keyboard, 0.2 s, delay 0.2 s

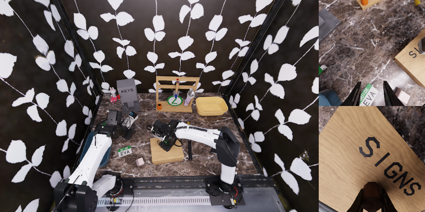R 58 792 335, -5 100 5, 63 -1 78, 25. L -155 701 396, 33 82 48, 82 0 -57, 36. Camera 873, 1 77 64, 100 -1 0

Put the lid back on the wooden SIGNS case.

R> a1 f4 j1 x12
